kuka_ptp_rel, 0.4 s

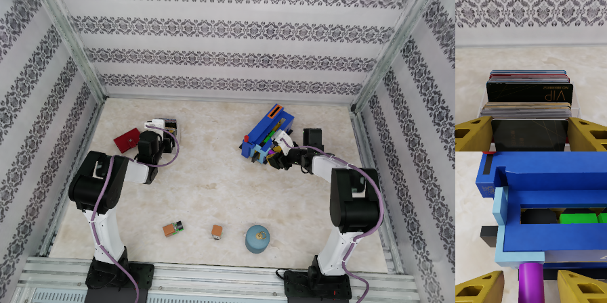R joints 3 108 60 -3 -38 -37, 431 -176 75, 46 64 -61, 82 -57 1, 37. L joints -10 114 48 46 -7 -3, 502 246 85, 94 -1 -34, -1 -100 0, 53. Camera -121 -27 954, 53 2 -85, 5 -100 1

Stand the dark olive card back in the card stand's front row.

R: GRIP(24.0)
L: GRIP(71.7)
